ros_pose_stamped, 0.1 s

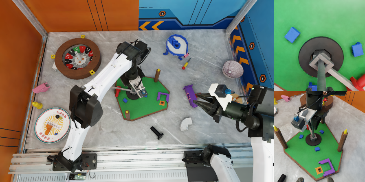R 212 -213 273, 50 76 -42, 84 -55 1, 24. L 343 25 103, -13 -8 -99, -47 88 -1, 16. Camera 33 21 837, 36 -1 -93, -3 -100 0
right_pose: {position: {x: 0.2120, y: -0.2127, z: 0.2735}, orientation: {x: -0.740, y: -0.403, z: -0.476, w: 0.253}}
right_gripper: {position: 0.0240}
left_pose: {position: {x: 0.3433, y: 0.0253, z: 0.1034}, orientation: {x: 0.241, y: -0.967, z: 0.023, w: 0.075}}
left_gripper: {position: 0.0162}

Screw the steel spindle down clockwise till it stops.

right_pose: {position: {x: 0.2119, y: -0.2125, z: 0.2738}, orientation: {x: -0.739, y: -0.403, z: -0.476, w: 0.253}}
right_gripper: {position: 0.0245}
left_pose: {position: {x: 0.3421, y: 0.0251, z: 0.1024}, orientation: {x: 0.245, y: -0.966, z: 0.022, w: 0.076}}
left_gripper: {position: 0.0292}
